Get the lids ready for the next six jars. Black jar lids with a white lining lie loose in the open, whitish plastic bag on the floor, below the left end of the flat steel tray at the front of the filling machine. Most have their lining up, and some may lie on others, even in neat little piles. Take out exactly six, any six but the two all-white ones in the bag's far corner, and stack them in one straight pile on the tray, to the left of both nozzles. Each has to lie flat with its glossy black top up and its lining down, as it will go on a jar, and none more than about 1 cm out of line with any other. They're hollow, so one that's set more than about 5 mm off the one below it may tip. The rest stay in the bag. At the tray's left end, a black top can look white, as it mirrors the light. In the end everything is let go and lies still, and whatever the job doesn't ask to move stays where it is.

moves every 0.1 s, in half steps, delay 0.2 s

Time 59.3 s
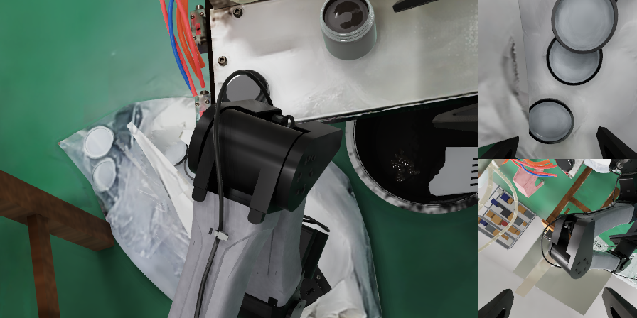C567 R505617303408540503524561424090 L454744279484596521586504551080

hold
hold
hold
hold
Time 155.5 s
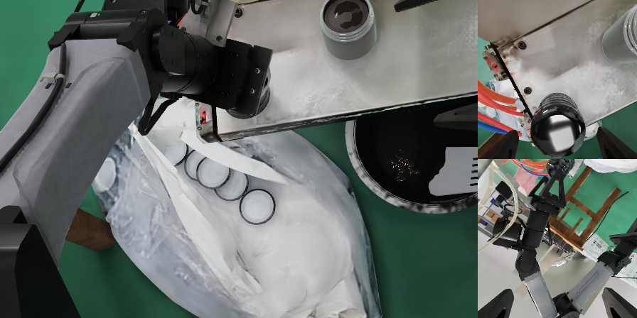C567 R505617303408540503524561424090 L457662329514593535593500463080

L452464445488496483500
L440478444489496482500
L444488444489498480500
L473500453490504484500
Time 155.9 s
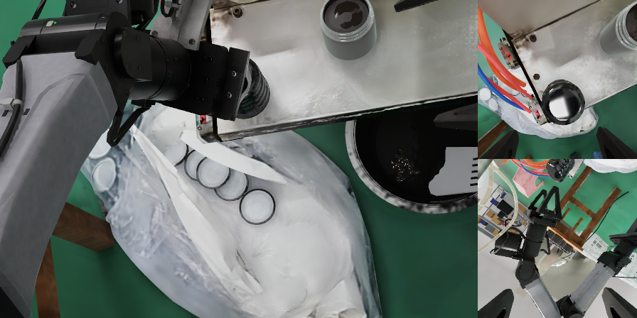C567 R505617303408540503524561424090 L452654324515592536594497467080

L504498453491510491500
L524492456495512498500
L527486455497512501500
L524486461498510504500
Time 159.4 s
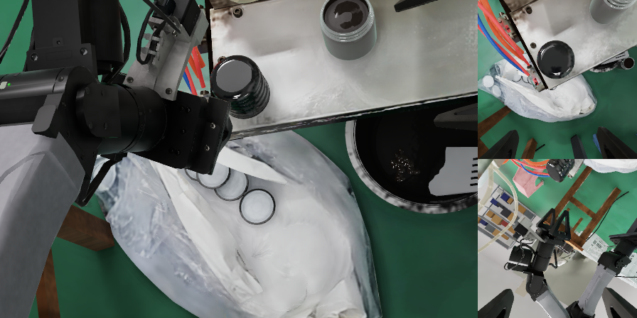C567 R505617303408540503524561424090 L450649310514593533593500463080

done
